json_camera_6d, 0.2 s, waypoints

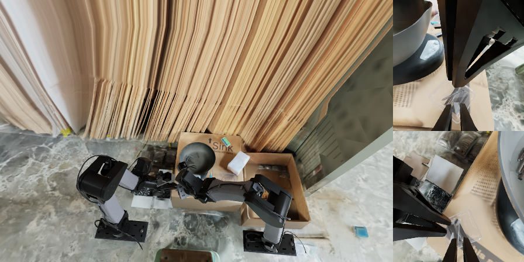R -65 254 991, -42 12 90, 86 -26 44, 9. L -105 263 1011, 88 27 39, 0 83 -57, 12. Camera 1189, 1 -57 -82
{"right": {"position": [-0.065, 0.254, 0.991], "rotation": [-0.291, -0.957, -0.007, 0.859, -0.264, 0.438], "gripper": 0.009}, "left": {"position": [-0.105, 0.263, 1.011], "rotation": [0.470, -0.499, -0.728, 0.000, 0.825, -0.565], "gripper": 0.012}}

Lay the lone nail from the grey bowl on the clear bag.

{"right": {"position": [-0.034, 0.239, 0.951], "rotation": [-0.292, -0.956, -0.014, 0.853, -0.267, 0.449], "gripper": 0.009}, "left": {"position": [-0.105, 0.255, 1.003], "rotation": [0.473, -0.502, -0.724, 0.008, 0.824, -0.566], "gripper": 0.012}}
